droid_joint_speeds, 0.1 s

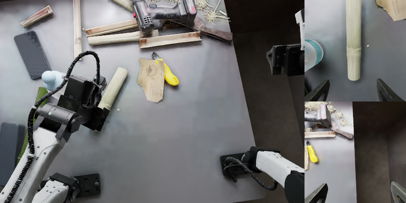R joints -13 77 99 -83 -6 -10, 281 -354 312, 50 0 -87, -1 -100 -1, 94. L joints -28 75 60 -60 1 6, 234 184 132, 21 -14 -97, -55 -83 0, 75. Camera 97 18 949, 17 -2 -99, -14 -99 0

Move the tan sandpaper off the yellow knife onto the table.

[0.00, 0.00, 0.00, 0.00, 0.00, 0.00, 0.00, 0.00, 0.01, 0.00, 0.02, 0.00, 0.00, 0.20]
